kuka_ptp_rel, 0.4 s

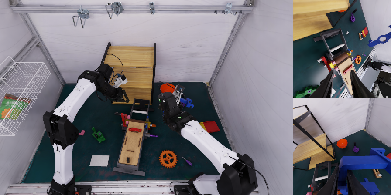R joints 31 75 62 -20 36 39, 378 -197 259, 89 -16 -44, -30 -91 -29, 19. L joints -21 122 127 -75 33 0, 407 50 224, 9 -62 -78, -48 -71 51, 39. Camera -139 -67 873, 66 0 -75, -1 -100 0

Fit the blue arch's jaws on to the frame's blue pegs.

R: PTP_REL {A1 7.78, A2 -0.80, A3 -6.25, A4 13.85, A5 7.72, A6 21.33}
R: GRIP(0.0)
L: PTP_REL {A1 0.01, A2 -0.09, A3 -0.35, A4 0.41, A5 0.04, A6 -0.18}
L: GRIP(39.7)
